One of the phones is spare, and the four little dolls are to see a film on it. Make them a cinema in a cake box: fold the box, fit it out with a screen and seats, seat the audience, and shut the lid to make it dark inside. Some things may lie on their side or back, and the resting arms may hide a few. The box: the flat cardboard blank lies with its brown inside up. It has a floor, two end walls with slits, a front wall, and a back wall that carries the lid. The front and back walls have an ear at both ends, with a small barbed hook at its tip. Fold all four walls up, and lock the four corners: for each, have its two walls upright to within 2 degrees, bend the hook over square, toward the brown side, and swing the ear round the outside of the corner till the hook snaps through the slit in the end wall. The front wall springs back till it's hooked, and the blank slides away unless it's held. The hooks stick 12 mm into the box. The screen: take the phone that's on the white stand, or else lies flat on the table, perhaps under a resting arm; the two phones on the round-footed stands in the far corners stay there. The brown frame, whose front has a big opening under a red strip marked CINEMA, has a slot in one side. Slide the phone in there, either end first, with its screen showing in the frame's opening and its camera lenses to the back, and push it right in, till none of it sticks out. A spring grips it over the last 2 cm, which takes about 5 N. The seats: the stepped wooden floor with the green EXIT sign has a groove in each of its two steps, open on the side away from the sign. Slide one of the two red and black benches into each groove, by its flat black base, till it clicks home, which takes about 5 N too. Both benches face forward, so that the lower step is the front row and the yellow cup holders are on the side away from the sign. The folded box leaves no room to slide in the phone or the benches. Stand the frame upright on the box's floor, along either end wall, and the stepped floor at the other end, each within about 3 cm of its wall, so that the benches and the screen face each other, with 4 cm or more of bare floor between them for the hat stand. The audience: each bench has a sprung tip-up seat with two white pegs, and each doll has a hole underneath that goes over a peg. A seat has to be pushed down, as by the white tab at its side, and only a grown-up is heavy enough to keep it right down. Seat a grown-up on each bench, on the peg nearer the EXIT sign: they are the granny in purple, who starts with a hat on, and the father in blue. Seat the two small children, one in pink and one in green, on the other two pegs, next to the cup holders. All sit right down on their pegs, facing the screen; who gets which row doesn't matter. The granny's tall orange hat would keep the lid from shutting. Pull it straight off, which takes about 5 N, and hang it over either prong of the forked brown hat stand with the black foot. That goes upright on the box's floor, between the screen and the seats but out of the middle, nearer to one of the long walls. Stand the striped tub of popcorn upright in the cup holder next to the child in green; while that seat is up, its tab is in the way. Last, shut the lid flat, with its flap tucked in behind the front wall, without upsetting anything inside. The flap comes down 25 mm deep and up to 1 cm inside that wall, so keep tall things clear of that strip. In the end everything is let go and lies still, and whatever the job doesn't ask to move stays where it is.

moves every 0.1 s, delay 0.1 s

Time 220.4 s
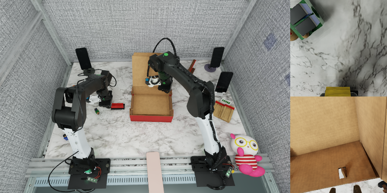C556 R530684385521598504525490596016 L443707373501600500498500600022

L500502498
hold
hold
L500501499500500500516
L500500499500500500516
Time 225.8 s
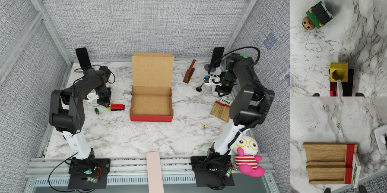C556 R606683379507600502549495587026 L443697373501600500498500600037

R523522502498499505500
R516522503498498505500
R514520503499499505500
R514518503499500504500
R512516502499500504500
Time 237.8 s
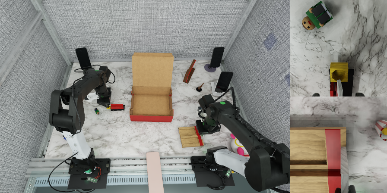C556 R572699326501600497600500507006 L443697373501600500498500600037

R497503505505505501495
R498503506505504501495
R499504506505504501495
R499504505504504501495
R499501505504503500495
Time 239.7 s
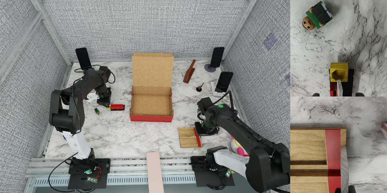C556 R571702326500600499600500504006 L443697373501600500498500600037

R500500503 L499498500500508498507
R500500503 L499496500500515496507
R500500503 L500495500501522494500
R500500503 L499493500501525493500
R500500503 L499491500502527493500
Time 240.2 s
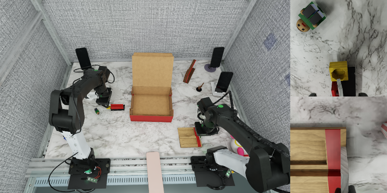C556 R571702326500600499600500504006 L443697372504600499512500599043

R500500503 L500489500503529493500
R500500503 L501488501504529493500
R500500503 L501486502505529492500
R500500504 L501485503506529492500
R500500503 L501483504507529492500
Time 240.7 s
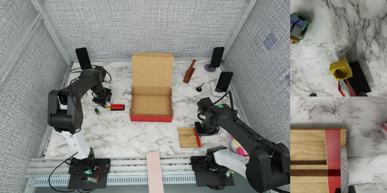C556 R571702326500600499600500503006 L442697371511599497543498590043

R500500503 L502482505508529492500
R500500503 L502480505509529492500
R500500503 L501480505510529492500
R500500503 L501480505511529491500
R500500503 L501480506512529491500
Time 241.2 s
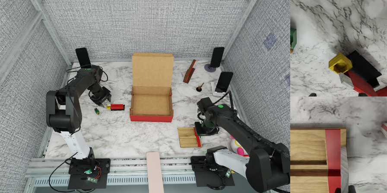C556 R571702326500600499600500503006 L442695370519598496572489569043

R500500503 L501480507512528491500
R500500503 L501480507513528492500
R500500503 L501480507513528492500
R500500503 L501481506514528492500
R500500503 L501481507514528492500
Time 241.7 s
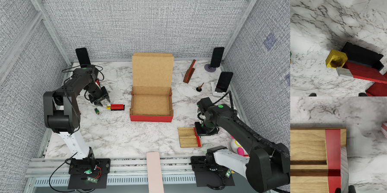C556 R571702326500600499600500503006 L441693370526596496587478544043

R500500503 L500481507515528491500
R500500504 L499482507515528491500
R500500503 L499485507516528491500
R500500503 L500487507516528491500
R500500503 L501489507516528491500
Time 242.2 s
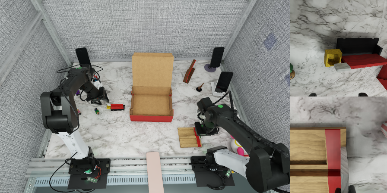C556 R571702326500600499600500503006 L439691369535594497593466509043

R500500503 L501492506516528491500
R500500503 L501494506516527491500
R500500503 L502496506516527491500
R500500503 L503499505516527491500
R500500503 L503501504516527491500
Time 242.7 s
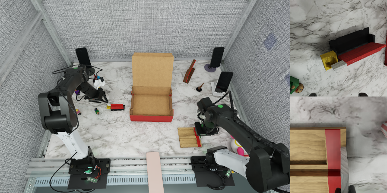C556 R571702326500600499600500503006 L438690370541591499589460477043

R500500503 L503504503516526491500
R500500503 L503505502515526491500
R500500503 L503505504516526490500
R500500503 L503505505517526490500
R500500503 L504505505518525490500
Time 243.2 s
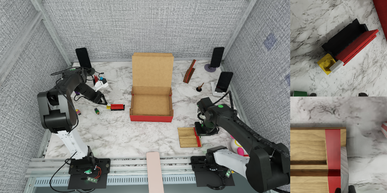C556 R571702326500600499600500503006 L438692369548588499573459446043

R500500503 L504504504519525490500
R500500503 L504504505519524490500
R500500503 L504504505519524490500
R500500503 L504504505520524490500
R500500503 L504504505520523490500
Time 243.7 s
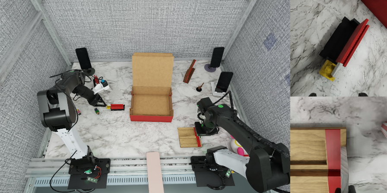C556 R571702326500600499600500503006 L437695369555583499548467419043

R500500503 L504504505521523489500
R500500503 L504504505521523489500
R500500503 L504503505521522489500
R500500503 L504503504522522489500
R500500503 L505502504522521489500
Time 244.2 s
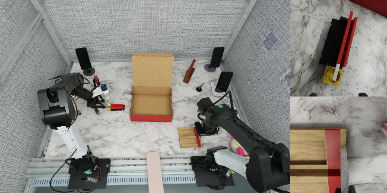C556 R571702326500600499600500503006 L436698370562579500524481405043

R500500503 L505502504522521489500
R500500503 L505501504517515491500
R500500503 L504499504512509492500
R500500503 L504497504507504494500
R500500503 L504497503505502494500
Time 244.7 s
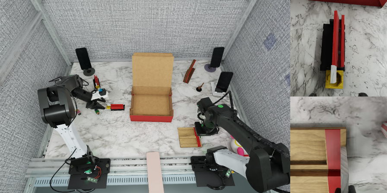C556 R571702326500600499600500503006 L436699370566575500503497400043

R500500503 L504497503503500494500
R500500503 L504497503502500494500
R500500503 L503498503501499495500
R500500503 L502499502501499497500
R500500503 L501498501
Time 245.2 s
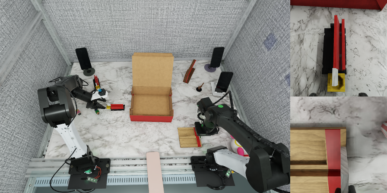C556 R571702326500600499600500503006 L437699371569572501502500400043

R500500503
R500500503
R500500503
R500500503
R500500503 L503507500
R500500503 L505513501
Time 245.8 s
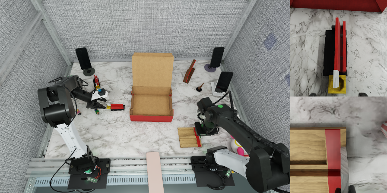C556 R571702326500600499600500503006 L438699371570571502502500400043

R500500503 L507516502
R500500503 L507513503
R500500503 L507512504
R500500503 L508512503
R500500503 L507512503
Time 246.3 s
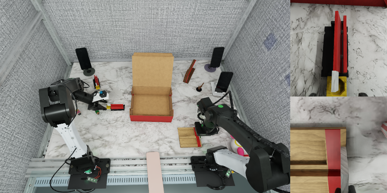C556 R571702326500600499600500503006 L438703371570571503503502400043

R500500503 L507512502
R500500503 L507511502
R500500503 L507510501
R500500503 L507509501
R500500503 L506507501
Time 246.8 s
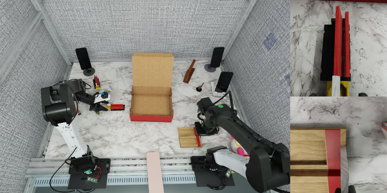C556 R571702326500600499600500503006 L440707371570571504503502400043

R500500503 L505505501
R500500503 L505504500498500499490
R500500503 L505504500498500499490
R500500503 L504503500498501500494
R500500503 L502502500
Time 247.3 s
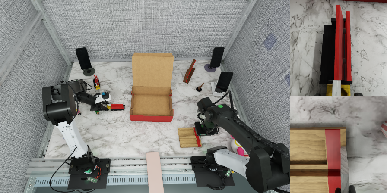C556 R571702326500600499600500503006 L441708371570571503503501400034

R500500503
R500500503
R500500503 L499499501500500500491
R500500503 L499499501500500500491
R500500503 L499499501500500500495
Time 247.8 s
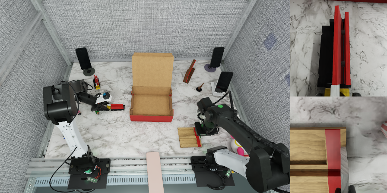C556 R571702326500600499600500503006 L441708371570571502502500400026

R500500503
R500500503 L499498501
R500500503
R500500503 L500499500500500500474
R500500503 L500500499500500500474
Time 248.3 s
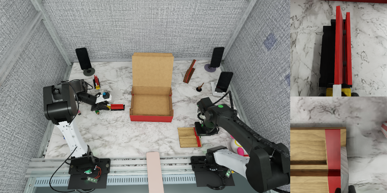C556 R571702326500600499600500503006 L441708371570571502502500400024

R500500503 L500500500500500500478
R500500503 L500500500500500500478
R500500503 L500500500500500500478
R500500503
R500500503
R500500503
R500500503
R500500503
R500500503
R500500503
R500500503
R500500503
R500500503
R500500503
R500500503
R500500503
R500500503 L500486500
R500500503 L500472500
R500500503 L500449500500498500490
R500500503 L500429499501497501490
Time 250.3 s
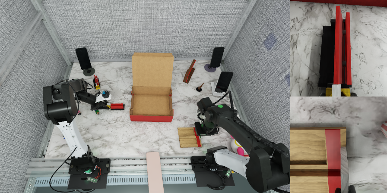C556 R571702326500600499600500503006 L441704372571571501503498400022

R500500503 L500427497502496501490
R500500503 L501435495500496501490
R500500503 L502452491497496500490
R500500503 L503462491496497499490
R500500503 L506467488497497499490
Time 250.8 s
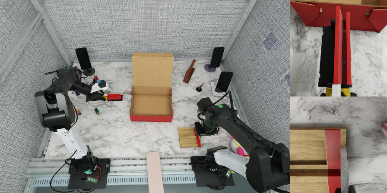C556 R571702326500600499600500503006 L441683373570572505506501400022

R500500503 L510466486
R500500504 L516472482501497500490
R500500503 L521479479502497500490
R500500503 L528488472501497500490
R500500503 L531494471501496500490
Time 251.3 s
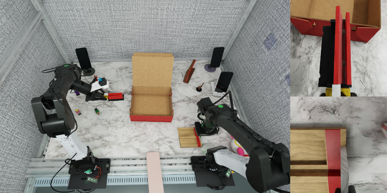C556 R571702326500600499600500503006 L445675366569572504509497400022

R500500503 L533496473503495500490
R500500503 L525495483504495500490
R500500503 L520496488505495499490
R500500503 L517497491504495499490
R500500503 L519499488504496499490
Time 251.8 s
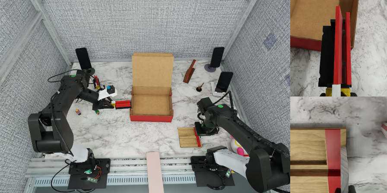C556 R571702326500600499600500503006 L456674354569572504511495401022

R500500503 L522497487504496499490
R500500503 L523496488505496500490
R500500503 L523496490505495500490
R500500503 L524497494505495500490
R500500503 L524499498505494500490
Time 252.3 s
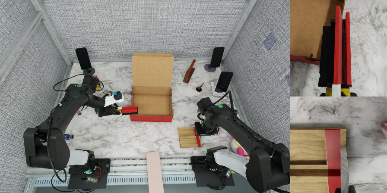C556 R571702326500600499600500503006 L466674344570571504513493401023

R500500503 L529499499505494501490
R500500503 L534499499505493501490
R500500503 L538497499506492501490
R500500503 L527497505507491500490
R500500503 L528496507507490500490
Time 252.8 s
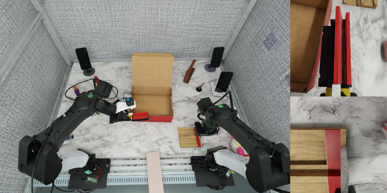C556 R571702326500600499600500503006 L481675336569573502512491401023

R500500503 L531495508507489499490
R500500504 L539494504508490498490
R500500503 L532492507509491497490
R500500503 L532490510509489497490
R500500503 L536489510509489496490
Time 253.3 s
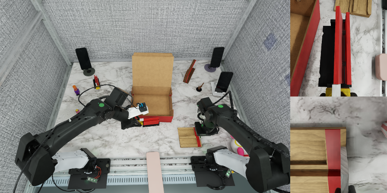C556 R571702326500600499600500503006 L491676331567575503516489402023

R500500503 L543489507509490496490
R500500503 L537489509509490495490
R500500503 L538485512509489494490
R500500503 L543480513510489492490
R500500503 L541479514510490492490
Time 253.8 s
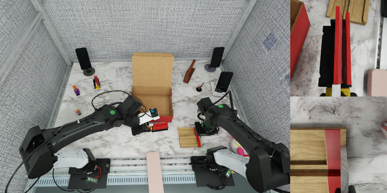C556 R571702326500600499600500503006 L504679324563578504521489403023

R500500503 L540477514511491491490
R500500503 L537475515511491490490
R500500503 L538478514510491490490
R500500503 L539481512510492490490
R500500503 L532491514509492490490
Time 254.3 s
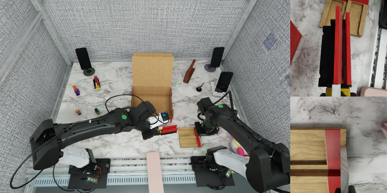C556 R571702326500600499600500503006 L514680321562578507524490403023

R500500503 L525497516510491489490
R500500504 L519507518510491489490
R500500503 L514520517509492490490
R500500503 L513526516508493491490
R500500504 L514512516508494490490
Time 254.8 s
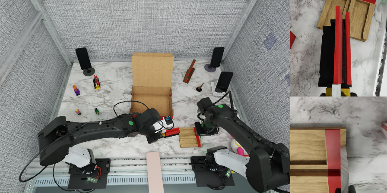C556 R571702326500600499600500503006 L517690321561579510528491405023

R500500504 L517503517509494488490
R500500503 L518498517510494487490
R500500503 L516501515510495488490
R500500503 L513503514509495490490
R500500503 L513498514509495490490
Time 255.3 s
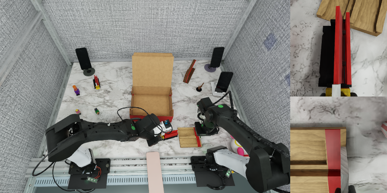C556 R571702326500600499600500503006 L517701321561578512531491405023

R500500504 L514494515509495489490
R500500503 L514492514509496490490
R500500503 L513493513508496491490
R500500503 L512493513508496491490
R500500503 L511494512508496491490
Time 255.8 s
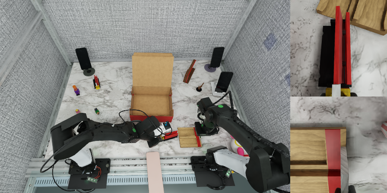C556 R571702326500600499600500503006 L519705322562577514532491406023

R500500503 L510493512508496492490
R500500503 L509491512508496492490
R500500503 L508491511507496493490
R500500503 L507491511507496493490
R500500503 L507490511507496494490
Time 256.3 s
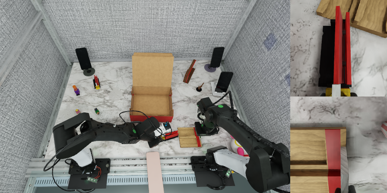C556 R571702326500600499600500503006 L519706322564576515533491406023

R500500503 L506490510507497494490
R500500503 L506490510506497494490
R500500503 L507489508505498494490
R500500503 L508489506504499495490
R500500503 L507490504503500495490
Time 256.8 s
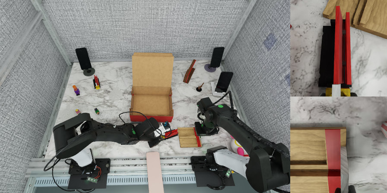C556 R571702326500600499600500503006 L520706324565573520535494407023

R500500503 L505492502501500497490
R500500503 L503495501
R500500504 L501497500
R500500503 L501497500
R500500503 L501497500
R500500503 L501497500
R500500504 L501497500
R500500503 L501497500
R500500503 L501497500
R500500503 L502497499
R500500504 L501498499
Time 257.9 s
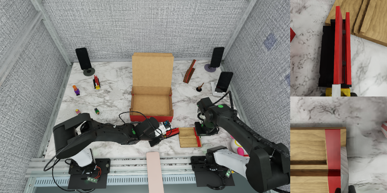C556 R571702326500600499600500503006 L521704324567572521535494407023

R500500503
R500500503
R500500503
R500500503
R500500503 L501500499
R500500503 L501501498500499501490
R500500504 L501501498
R500500503 L501501499
R500500503 L499503501
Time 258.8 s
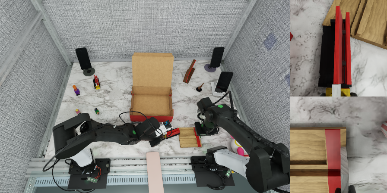C556 R571702326500600499600500503006 L522704324567571520535493407023

R500500503 L499505501
R500500504 L499507501
R500500503 L499508501
R500500503 L499508501
R500500503 L499508501
R500500503 L499508501
R500500504 L499508501
R500500504 L499508501
R500500503 L499508500
R500500503 L498507499
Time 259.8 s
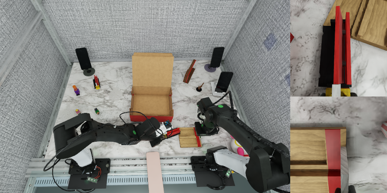C556 R571702326500600499600500503006 L522704324567571521536494407023

R500500503 L498505499
R500500503 L497504499
R500500503 L497504499
R500500503 L497503499
R500500503 L499502500
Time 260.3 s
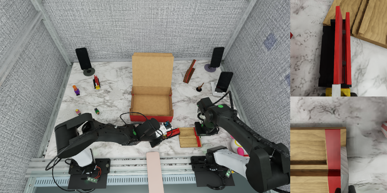C556 R571702326500600499600500503006 L522705324567571521536494407023

R500500503
R500500503
R500500503
R500500503
R500500503
R500500503 L500501500
R500500503 L500502500
R500500503 L500504500
R500500503 L500505500
R500500503 L499506500
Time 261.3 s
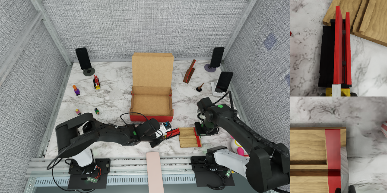C556 R571702326500600499600500503006 L522707324566572521536494407023

R500500503 L499505500
R500500503 L500503500
R500500503
R500500503
R500500503
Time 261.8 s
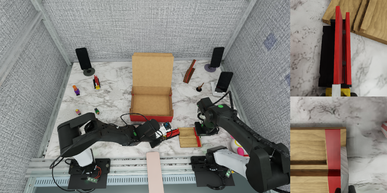C556 R571702326500600499600500503006 L522708324567572521536494407023

R500500503
R500500503
R500500503
R501500503
R500500503
R500500503
R500500503
R500500503
R500500503
R500500503 L499501497
R500500503 L499500494
R500500503 L500500491
R500500503 L500500490
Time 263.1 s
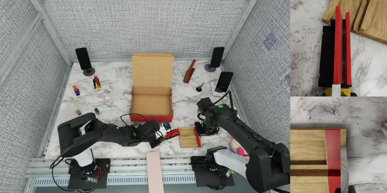C556 R571702326500600499600500503006 L522708324567571522536495407023

R500500503 L500500490
R500500503 L499500491
R500500503 L499500493
R500500503 L499500494
R500500503 L500500495
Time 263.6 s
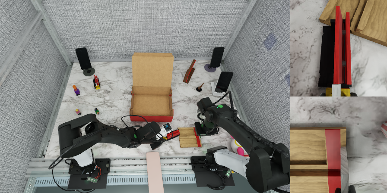C556 R571702326500600499600500503006 L522708322567571523538495407023

R500500503 L500500495
R500500503 L502500497500503501490
R500500503 L503500499501503502490
R500500503 L503500499501503502490
R500500503 L503500499501503502490
R500500503 L503500498501503502490
R500500503 L503499498500503502490
R500500503 L502500498
